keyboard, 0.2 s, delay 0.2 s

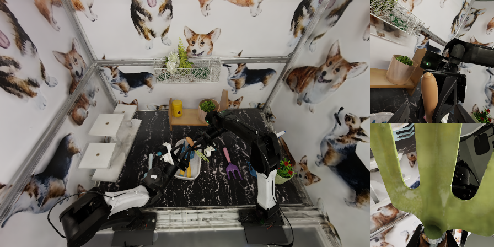R 34 632 387, -84 24 -49, 37 -41 -84, 22. L -2 606 361, 56 -22 80, 67 -45 -59, 50. Camera 872, 0 76 64, 100 0 0

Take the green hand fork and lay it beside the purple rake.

R> x22 L> d6 r3 w10 k1 x6
